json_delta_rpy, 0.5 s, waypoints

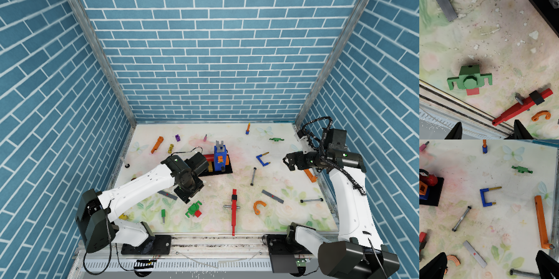R 277 -323 258, 59 14 -80, 23 -97 -1, 94. L 167 110 152, 5 -12 -99, 71 -69 12, 52. Camera -123 35 861, 64 0 -77, 0 -100 -1

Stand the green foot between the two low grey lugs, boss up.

{"left": {"position": {"x": -19.3, "y": 6.6, "z": -27.2}, "rotation": {"roll": 6.0, "pitch": 2.3, "yaw": 2.3}, "grip": 0.54}}
